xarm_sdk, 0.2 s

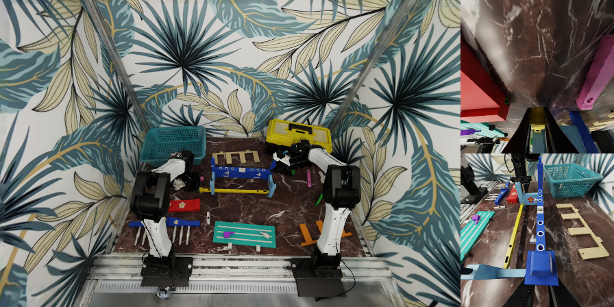R 418 -161 119, 4 86 -51, 100 -4 1, 18. L 342 221 33, 1 -26 -96, 100 -3 2, 20. Camera -114 68 893, 63 -1 -78, 0 -100 2
right.set_servo_cartesian([418.3, -161.1, 118.9, 179.3, -59.5, 88.2])
right.set_gripper_position(164)
left.set_servo_cartesian([342.1, 220.5, 32.7, 178.8, 15.3, 87.9])
left.set_gripper_position(179)

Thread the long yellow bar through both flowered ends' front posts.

right.set_servo_cartesian([418.3, -161.1, 118.9, 179.2, -59.5, 88.4])
right.set_gripper_position(0)
left.set_servo_cartesian([341.4, 217.5, 31.5, 178.7, 14.9, 87.8])
left.set_gripper_position(0)
